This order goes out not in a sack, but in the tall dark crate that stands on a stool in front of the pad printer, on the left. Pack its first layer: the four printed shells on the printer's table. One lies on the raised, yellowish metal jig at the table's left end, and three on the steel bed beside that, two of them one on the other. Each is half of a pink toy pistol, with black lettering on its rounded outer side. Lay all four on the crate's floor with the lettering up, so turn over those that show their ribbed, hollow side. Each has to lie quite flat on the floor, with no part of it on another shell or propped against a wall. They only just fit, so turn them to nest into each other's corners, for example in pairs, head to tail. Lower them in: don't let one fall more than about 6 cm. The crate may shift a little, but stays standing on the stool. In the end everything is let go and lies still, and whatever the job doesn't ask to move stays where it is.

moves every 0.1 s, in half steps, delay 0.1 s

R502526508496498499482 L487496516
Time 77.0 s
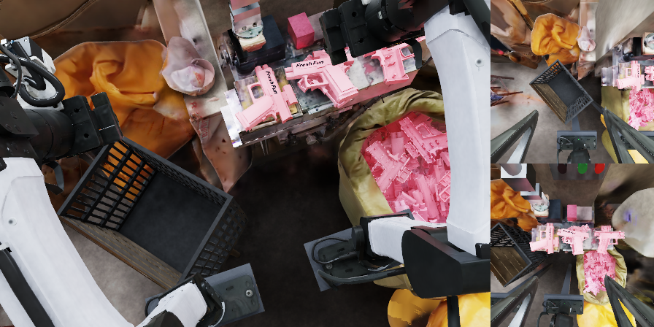C570 R525611334486588545595500531092 L424612303485588546595500530092

R505552515489496498482 L476490532
R505572522485494497492 L467484547
R504578527485494497500 L464474551
R503580528485492497500 L463468550505502503500
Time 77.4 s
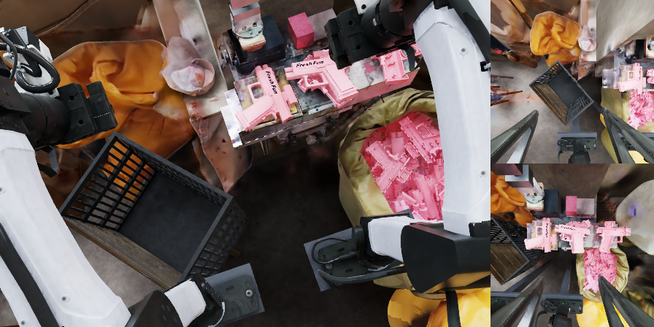C570 R526622336487592537595500532074 L420612309486589543595500531092

R502552518491494499500 L475472534505502503500
R502552518491494499500 L480476527505502503500
R502558523491494499500 L483476522505502503500
R502576525486492500500 L478474526508502503500
